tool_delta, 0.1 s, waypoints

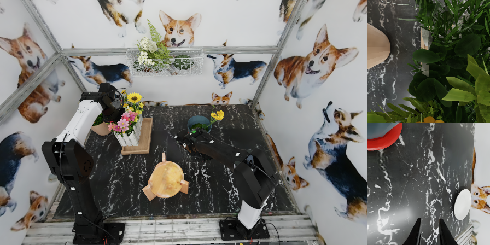R 144 679 362, 55 78 30, 82 -57 -1, 23. L -342 622 532, 0 94 35, 100 -1 4, 6. Camera 794, 0 77 64, 100 0 0

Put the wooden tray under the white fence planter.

R459543537486488494501 L502506517499500500494
